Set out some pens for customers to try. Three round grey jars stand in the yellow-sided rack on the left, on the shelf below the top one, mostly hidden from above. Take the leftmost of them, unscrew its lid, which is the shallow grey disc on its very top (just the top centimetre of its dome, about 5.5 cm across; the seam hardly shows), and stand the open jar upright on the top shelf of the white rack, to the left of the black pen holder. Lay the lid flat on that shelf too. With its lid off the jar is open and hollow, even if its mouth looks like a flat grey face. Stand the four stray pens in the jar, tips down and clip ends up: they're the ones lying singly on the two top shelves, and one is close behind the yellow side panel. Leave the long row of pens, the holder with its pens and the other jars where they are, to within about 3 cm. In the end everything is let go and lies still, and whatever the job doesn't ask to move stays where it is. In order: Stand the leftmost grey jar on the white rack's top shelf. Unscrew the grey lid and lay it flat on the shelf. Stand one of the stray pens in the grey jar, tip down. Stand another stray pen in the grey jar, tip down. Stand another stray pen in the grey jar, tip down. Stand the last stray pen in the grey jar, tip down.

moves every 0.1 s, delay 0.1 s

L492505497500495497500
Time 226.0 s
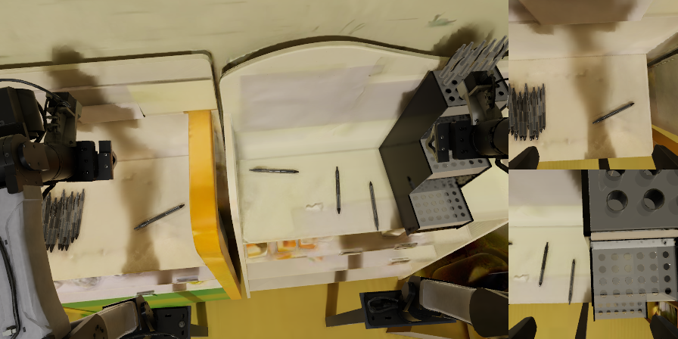C564 R598648335497588547600500506092 L422647328500588548600499504092

L484510494500490493500
L476516490501485489500
L473515489504481485500
L475513489507480484500
L476511490509480483500
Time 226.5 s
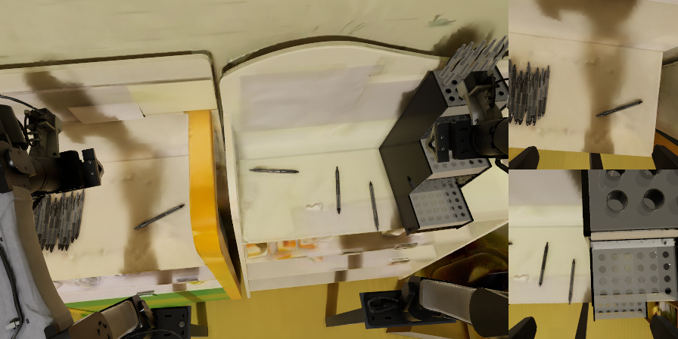C564 R598648335497588547600500506092 L411656323500590543596488525092

L478511490510481483500
L478512491510480483500
L480513491510480484500
L480513491511480484500
L479513489511480485500
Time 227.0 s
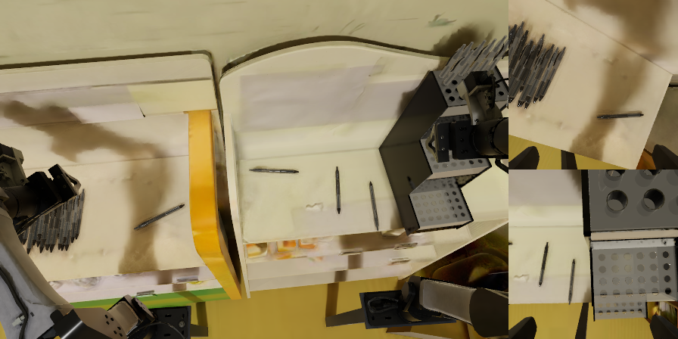C564 R598648335497588547600500506092 L400665316503589546582471549092

L478513489512480485500
L479513488512480486500
L479514488512480486500
L479515487512480486500
L478516487512480486500
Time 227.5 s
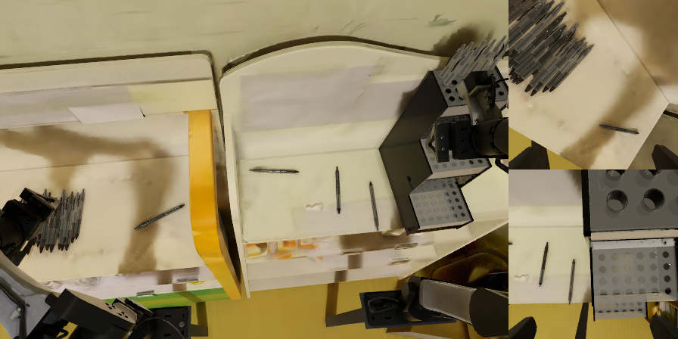C564 R598648335497588547600500506092 L389675308503584553556454569092

L478518486512480485500
L478521486512479484500
L479522485513479484500
L479522484513479485500
L479521483513479486500
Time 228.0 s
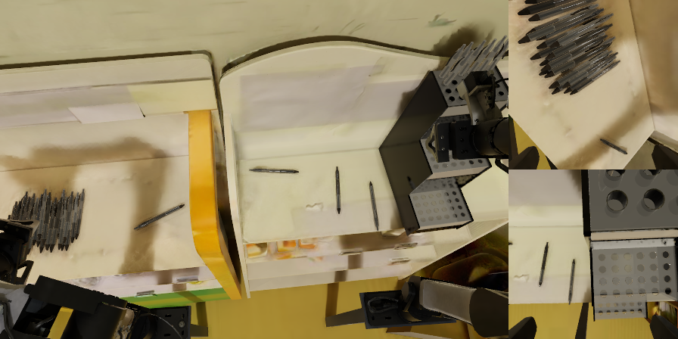C564 R598648335497588547600500506092 L379685298500579561524441577092

L479521482513479486500
L480521482514479486500
L480522481514479486500
L481522480514479487500
L481522480514479487500
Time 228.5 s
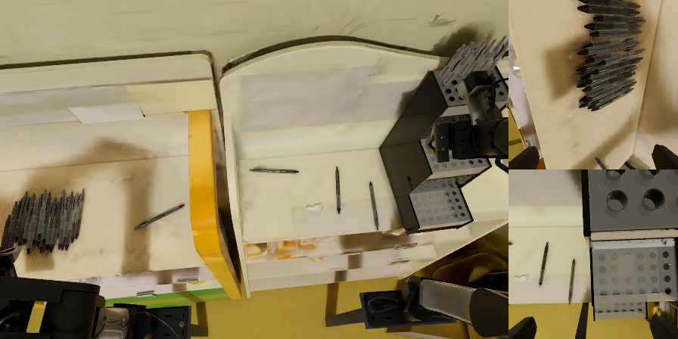C564 R598648335497588547600500506092 L370696287494573568490432573092

L482523480515478487500
L483523480515478487500
L485525480516478486500
L485525480516479486500
L486526482516479486500
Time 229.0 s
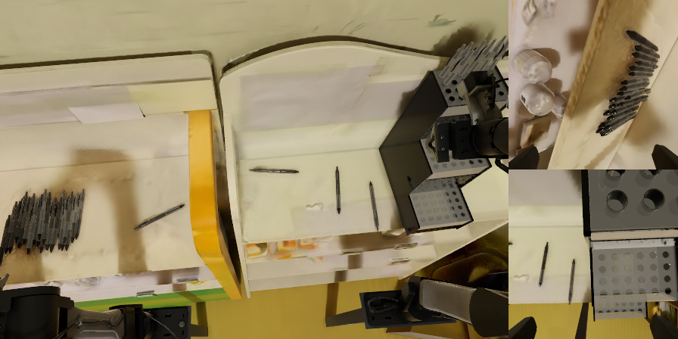C564 R598648335497588547600500506092 L363709276485567572459429557092

L488527483516479486500
L490528486517480485500
L492530488517480483500
L494531492518482482500
L496531496518483481500
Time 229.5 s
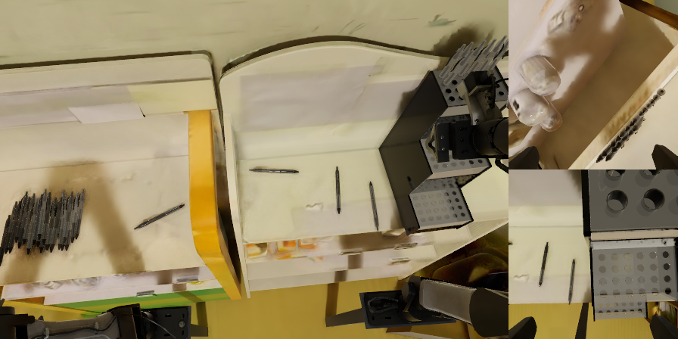C564 R598648335497588547600500506092 L359723267478561576434434534092

L498532501518485479500
L498532505517486478500
L498531509516487478500
L497530511516488478500
L499530515515490477500
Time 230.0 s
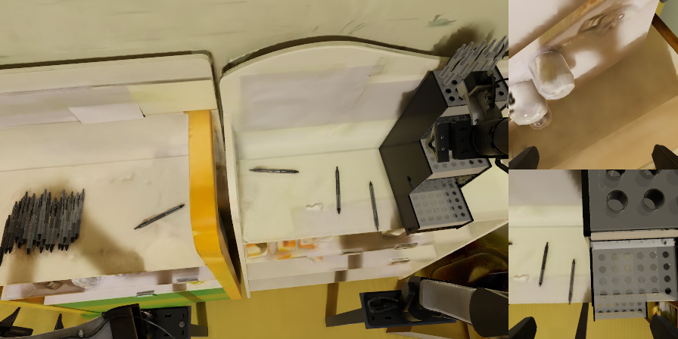C564 R598648335497588547600500506092 L361740267481556581413452513092

L501532518515491475500
L505529521514492475500
L506525520513493477500
L506519517511493479500
L503509512510495485500
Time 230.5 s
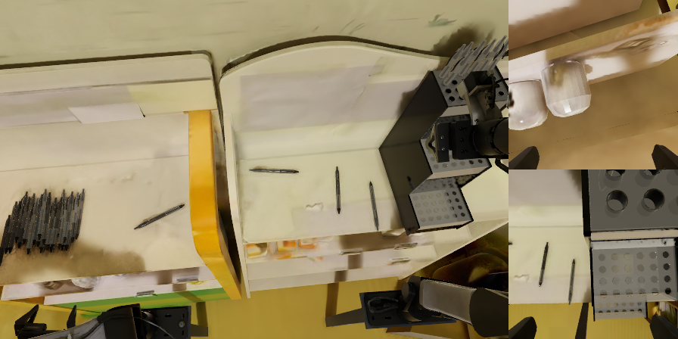C564 R598648335497588547600500506092 L363755272489552585403477501092

L503507511509495487500
L504506511509496487500
L507507512508496487500
L508506512508496487500
L508504511508496488500
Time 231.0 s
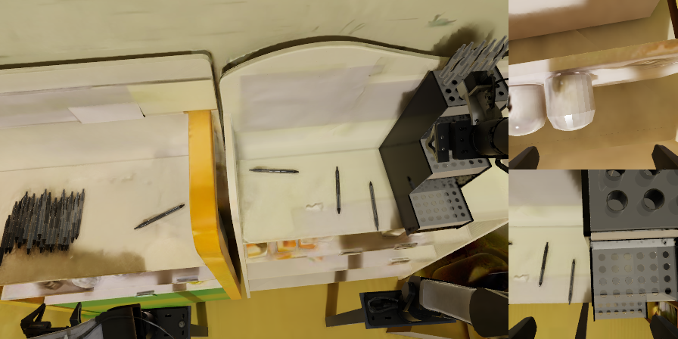C564 R598648335497588547600500506092 L363760273492551586401488497092

L506504510508496489500
L506504510508497489500
L506503511508497489500
L506501510507497490500
L506498509507497491500
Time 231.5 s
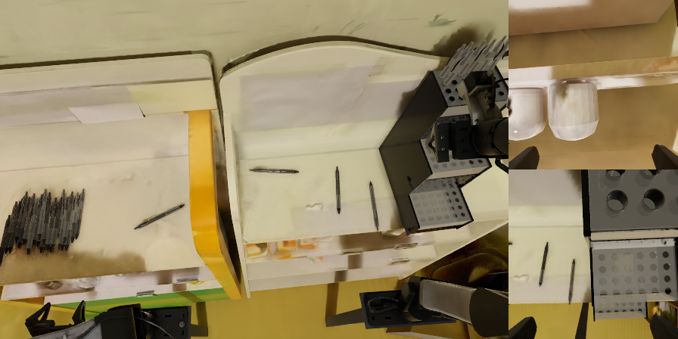C564 R598648335497588547600500506092 L364764275493550586400495496092

L506496508507498493500
L505496508507498493500
L505496508507498493500
L506496508507498493500
L507496508507498493500
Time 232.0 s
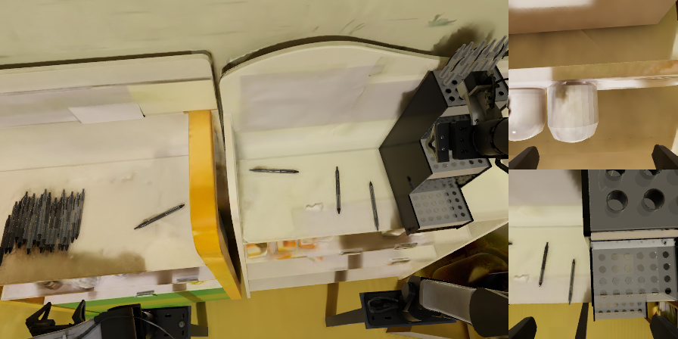C564 R598648335497588547600500506092 L364764275494550586400496495092

L507496508507498493500
L507496508507498493500
L507495508507498493500
L507495508507498493500
L507495507506498493500
L506495506505498494500
L507496506505499494500
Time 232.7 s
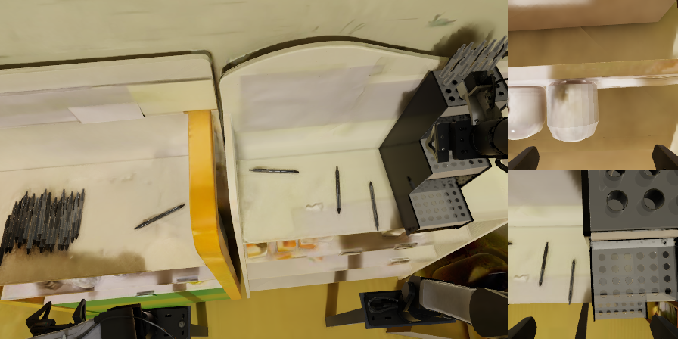C564 R598648335497588547600500506092 L364764275493548587400497494092

L507496506505499494500
L507496506505499494500
L507496506505499494500
L507496506505499494500
L507496506505499494500
L506496505504499494500
L505497503503499496500
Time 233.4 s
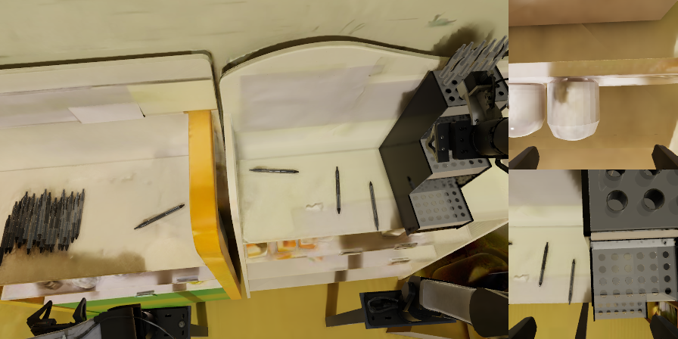C564 R598648335497588547600500506092 L365764276494546588400499494092

L503498502501499497500
L502499501
L502499501
L502499500
L502499500
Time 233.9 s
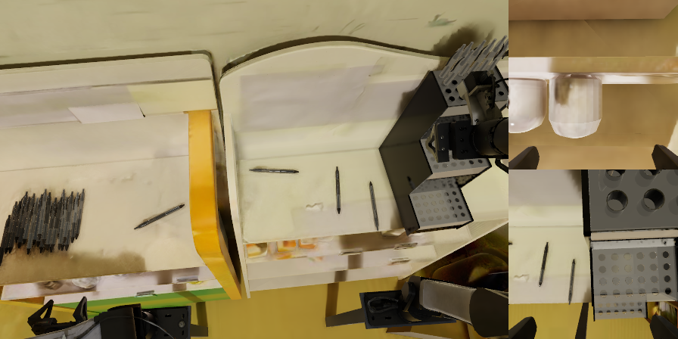C564 R598648335497588547600500506092 L365763277494545589400501493092

L504508512501506498500
L506516523501511498500
L509520532501515498500
L513517532500515499500
L511512526500513500500
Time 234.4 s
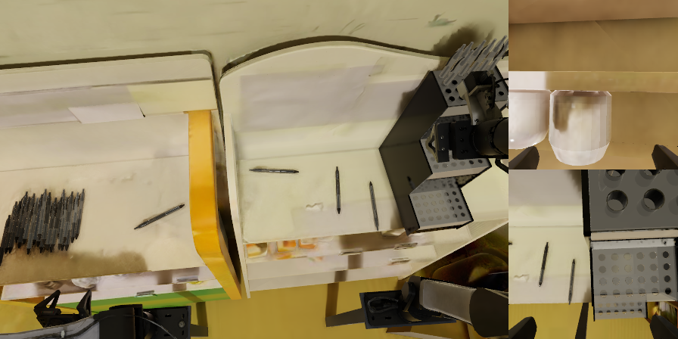C564 R598648335497588547600500506092 L367769286508545589400504507092

L507508517500510501500
L506506513500508501500
L507504511500507501500
L508503511500507501500
L507502509500506501500
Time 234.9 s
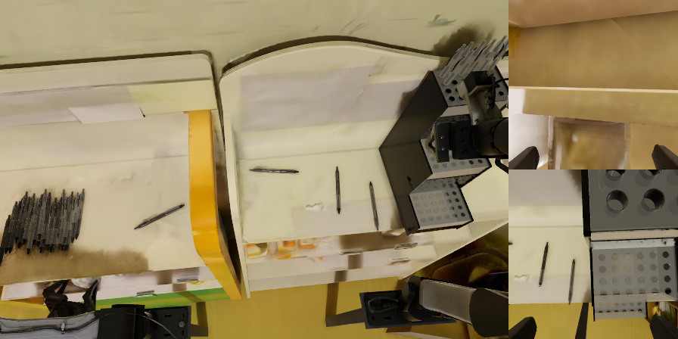C564 R598648335497588547600500506092 L369772293517544588402503518092

L505502508500505501500
L505502507500505501500
L505502507500505501500
L505502507500505501500
L505501504500504501500
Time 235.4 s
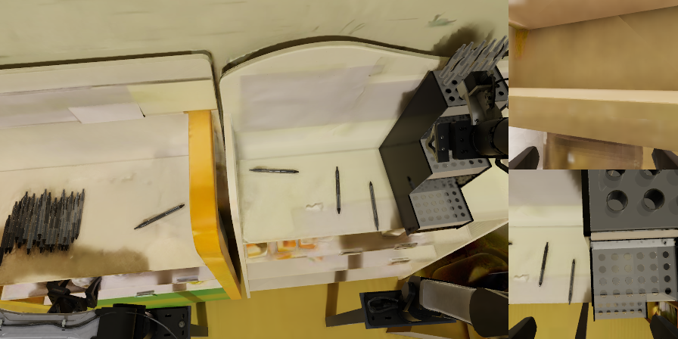C564 R598648335497588547600500506092 L370772296522544587403502523092

L503501501
L503501499
L503501499
L503501499
L503501499
L503501498
L503501499
L503501499
L503501499
L502501499
L503501499
L503501499
L503501499
L502501499
L502501499
L502501499
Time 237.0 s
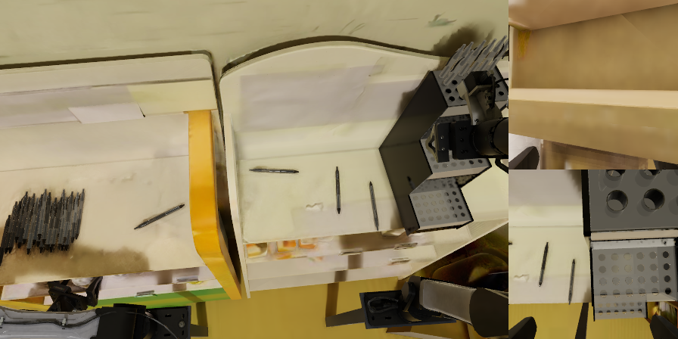C564 R598648335497588547600500506092 L371773297523544587403502525092

L502500499
L502500499
L502500499
L501500499
L501501499
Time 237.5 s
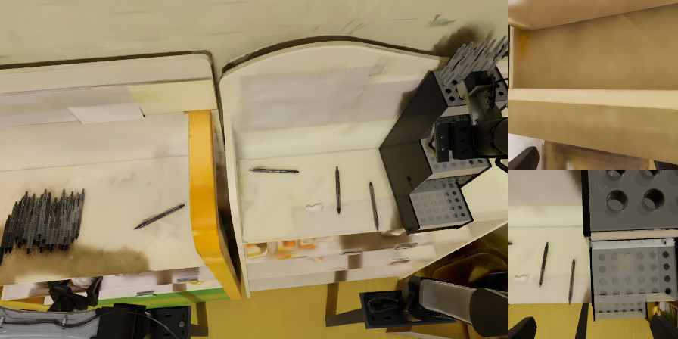C564 R598648335497588547600500506092 L371773297523544587403502525092

L501501499
hold
hold
L501501499499500500460
L501501499499500500460
L501501499499500500460
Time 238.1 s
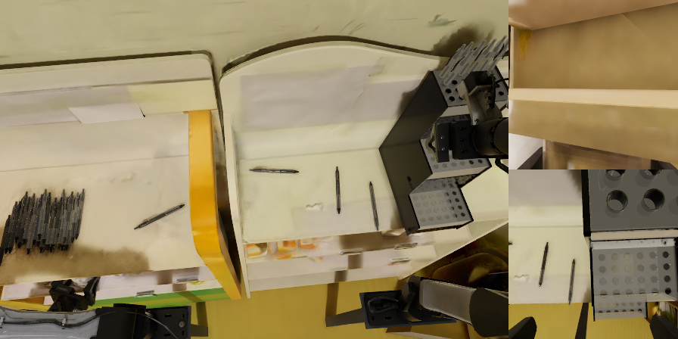C564 R598648335497588547600500506092 L371773297524544587403501526071

L501501499499500500460
L501501499499500500460
L501501499499500500460
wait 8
L497488489498498503490
L494475479496496505490
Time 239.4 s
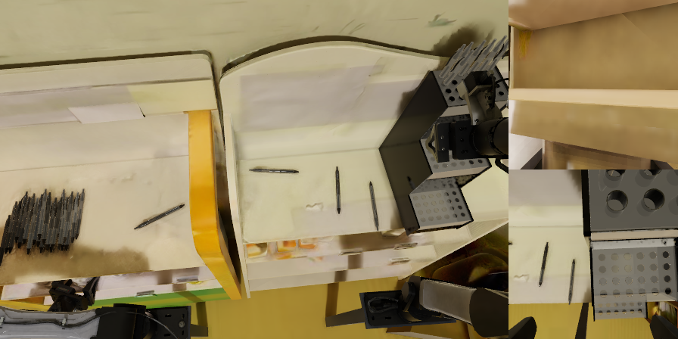C564 R598648335497588547600500506092 L371773297524544586403502526069

L494469472491502509490
L485467468488508515490
L483468469487514519490
L492469470486518517490
L501470469486519514490
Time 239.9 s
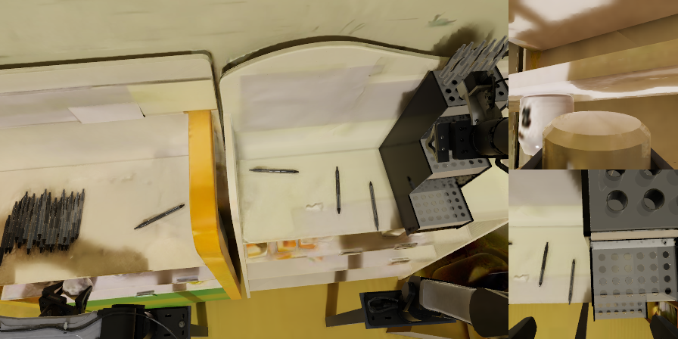C564 R598648335497588547600500506092 L369765287521559578405493531069

L506470469485520512490
L505468468485521512490
L503466468485522512490
L503465469486522512490
L505464469486522511490
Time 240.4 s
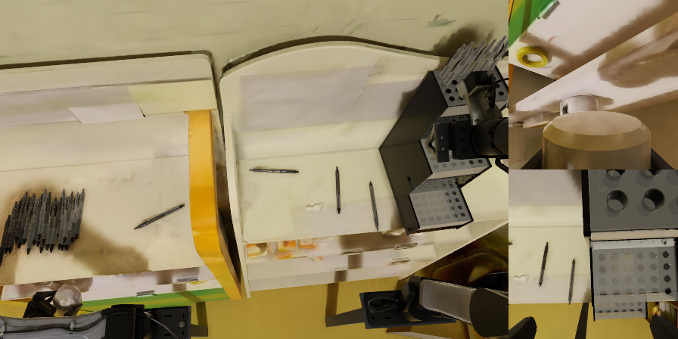C564 R598648335497588547600500506092 L369756275525577558417486554069

L506463471486523510490
L506462472486523510490
L505462474486524510490
L506461476486525510490
L505461479487525509490
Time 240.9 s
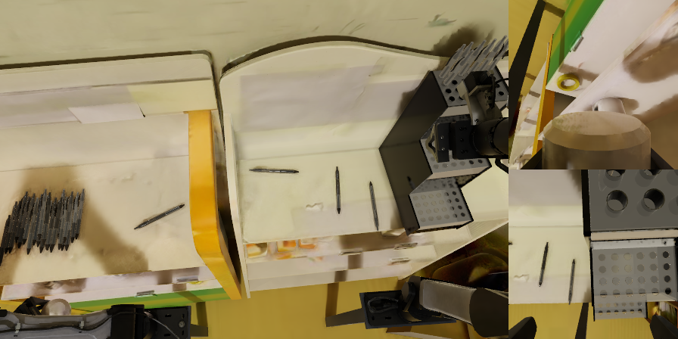C564 R598648335497588547600500506092 L369745265524590536436487576069

L505461482487526509490
L505461486487527509490
L505461489486527509490
L504460491486527509490
L503460493487527509490
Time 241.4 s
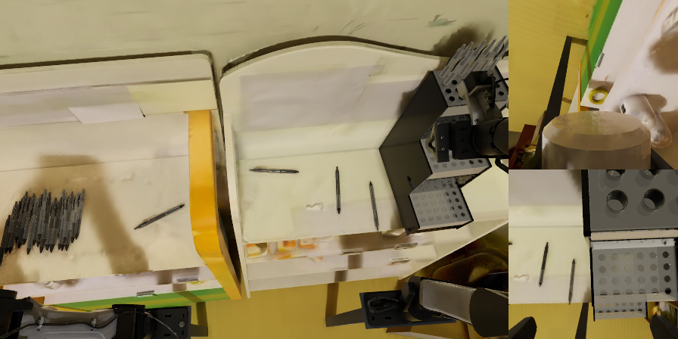C564 R598648335497588547600500506092 L369732260518597515462493592069

L503461496487526509490
L503462498487526509490
L503472498490519506490
L502482496494512503490
L502489495496507501490
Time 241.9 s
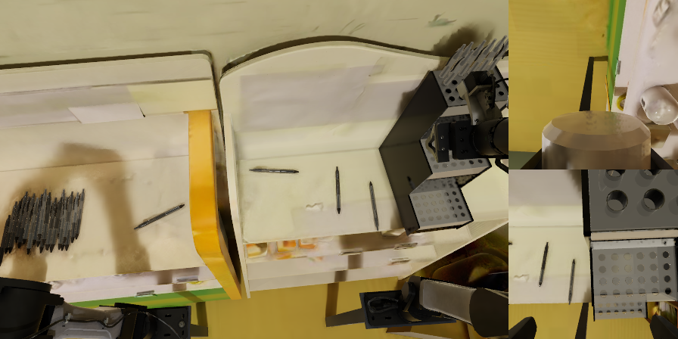C564 R598648335497588547600500506092 L369721261509600498489503599069

L501491496497505501490
L500492497498504501490
L499492497499503502490
L499492498499503502490
L499491498499503502490
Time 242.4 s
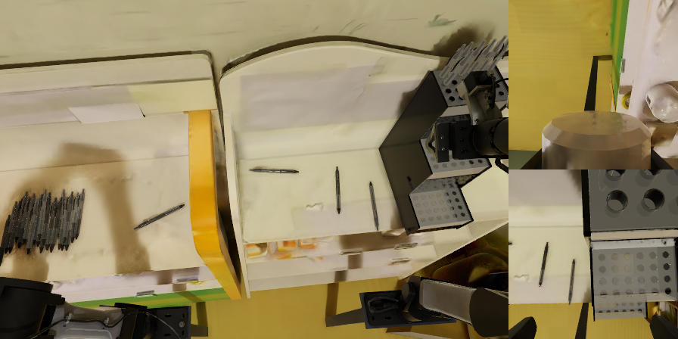C564 R598648335497588547600500506092 L369721260510599496491505599069

L499492498499502502490
L499492498499502502490
L499492498499502502490
L499492498499502502490
L499492498499502502490
L499492498499502502490
L499493498
L499495499
L499497499
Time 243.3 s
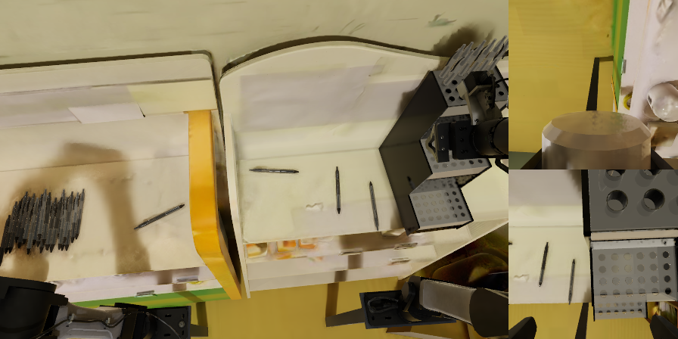C564 R598648335497588547600500506092 L369720260509599495493505600069

L499498500
L498498500
L498498500
L498498500
L498498500
L498498500
L498498500
L498498500
R500500500500500500480 L498488504497508504490
R500500500500500500480 L498479508494515507490
R500500500500500500490 L498472513493521509490
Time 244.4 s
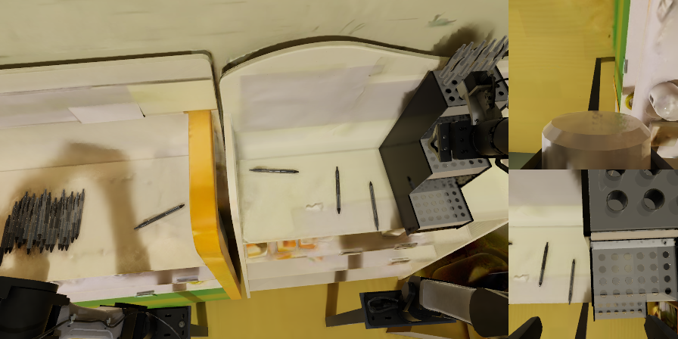C564 R598648335497588547600500506078 L369718260507600493496507600069

L499471515492523509490
L500474515491523508490
L500475516491523508490
L500475518492524509490
L499473520492524510490
